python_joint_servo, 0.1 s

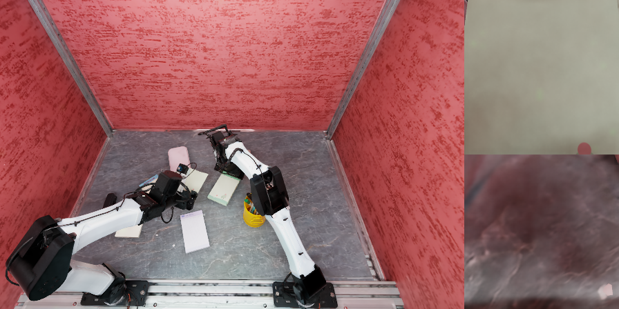R joints 31 147 134 -70 10 54, 466 -69 26, 18 -11 -98, -41 -91 3, 88. L joints -35 82 44 -9 -10 -11, 324 112 109, 64 -24 -73, -36 -93 0, 86. Camera -114 -62 882, 63 0 -78, 1 -100 1
right.servo_j([0.535, 2.571, 2.330, -1.220, 0.170, 0.935])
right.gripper.move(0.088)
left.servo_j([-0.608, 1.433, 0.773, -0.158, -0.169, -0.186])
left.gripper.move(0.086)

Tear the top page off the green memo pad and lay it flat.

right.servo_j([0.531, 2.446, 2.419, -1.356, 0.171, 0.923])
right.gripper.move(0.046)
left.servo_j([-0.534, 1.449, 0.794, -0.178, -0.151, -0.161])
left.gripper.move(0.082)
